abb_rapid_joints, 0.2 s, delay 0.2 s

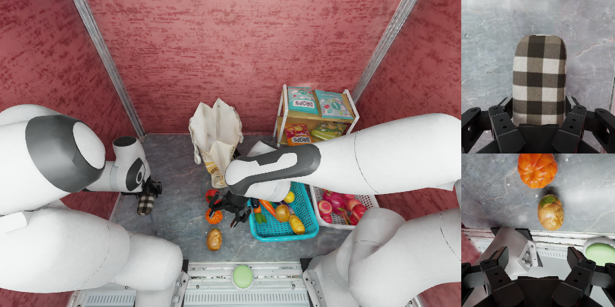R joints 57 -12 0 -156 59 139 -25, 155 88 169, -37 45 -81, -26 -89 -37, 76. L joints -11 -9 34 -167 23 154 132, 300 419 71, -9 6 -99, -6 100 6, 59. Camera -115 71 870, 64 -2 -77, -1 -100 1
T_ROB_R: MoveAbsJ [56.8,-11.8,0.0,-155.9,58.9,139.3,-25.0], vmax, fine, tool0;
T_ROB_R: g_MoveTo 76.0;
T_ROB_L: MoveAbsJ [-11.4,-9.2,34.2,-166.6,23.3,153.7,132.1], vmax, fine, tool0;
T_ROB_L: g_MoveTo 59.3;

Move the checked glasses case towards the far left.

T_ROB_R: g_MoveTo 75.9;
T_ROB_L: MoveAbsJ [-18.5,3.4,32.2,-146.4,4.1,144.2,139.7], vmax, fine, tool0;
T_ROB_L: g_MoveTo 19.5;
